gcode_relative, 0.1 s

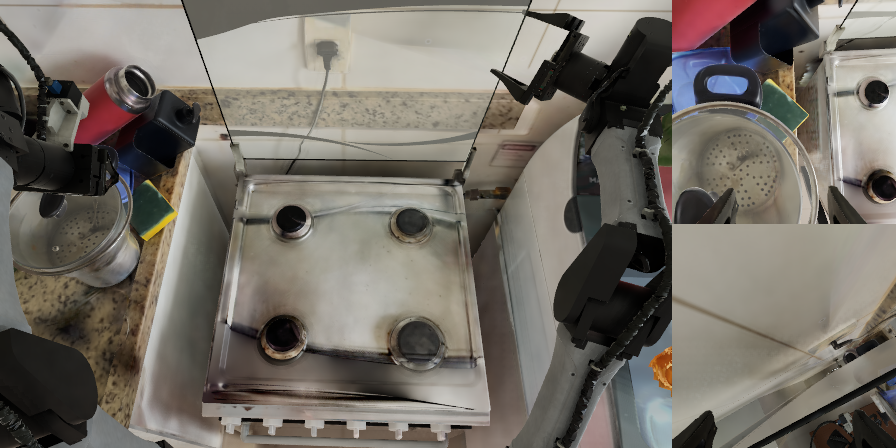R 628 -258 287, 67 74 -6, -45 34 -83, 89. L 406 370 232, 46 -1 -89, -3 -100 0, 60. Camera 35 -4 779, 48 2 -88, 3 -100 -1

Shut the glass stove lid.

T1 G91 G1 X0.0 Y0.0 Z0.0 A0.0 B0.0 C0.0 S88.5
T2 G91 G1 X-6.4 Y10.2 Z3.3 A0.0 B0.1 C1.0 S59.8
